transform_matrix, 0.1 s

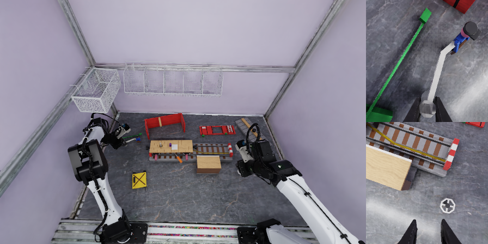R 269 -222 169, 46 18 -87, 36 -93 -1, 29. L 450 424 41, 33 -33 -88, -66 -75 4, 17. Camera -51 50 859, 64 1 -77, 3 -100 1
right matrix: 0.813 0.355 0.461 0.269 0.306 -0.935 0.180 -0.222 0.495 -0.005 -0.869 0.169; gripper: 0.029
left matrix: 0.674 -0.661 0.330 0.450 -0.572 -0.749 -0.335 0.424 0.468 0.037 -0.883 0.041; gripper: 0.017

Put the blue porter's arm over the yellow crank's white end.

right gripper: 0.030
left matrix: 0.652 -0.662 0.369 0.456 -0.580 -0.749 -0.319 0.427 0.487 -0.006 -0.873 0.063; gripper: 0.000
